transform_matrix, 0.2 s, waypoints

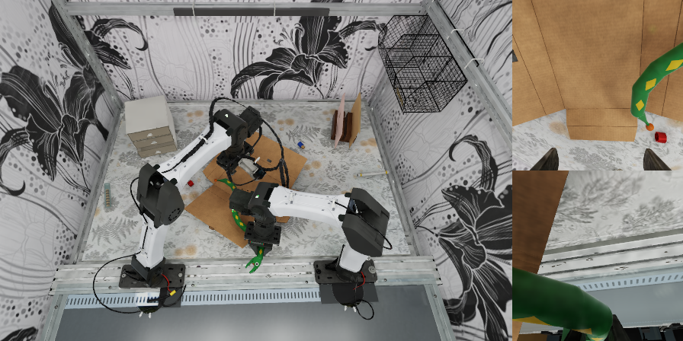R 50 -33 89, -43 7 -90, -21 -98 2, 19. L 324 41 159, 14 0 -99, -75 65 -11, 63. Camera -151 1 936, 50 -3 -87, -3 -100 2
right matrix: 0.878 -0.209 -0.431 0.050 -0.198 -0.978 0.069 -0.033 -0.436 0.025 -0.900 0.089; gripper: 0.019
left matrix: -0.642 -0.755 0.135 0.324 -0.762 0.647 -0.003 0.041 -0.085 -0.105 -0.991 0.159; gripper: 0.063

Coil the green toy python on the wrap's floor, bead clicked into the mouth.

right matrix: 0.882 -0.217 -0.418 0.051 -0.197 -0.976 0.091 -0.028 -0.428 0.002 -0.904 0.100; gripper: 0.000
left matrix: -0.671 -0.738 0.073 0.312 -0.734 0.675 0.080 0.054 -0.108 0.000 -0.994 0.160; gripper: 0.062
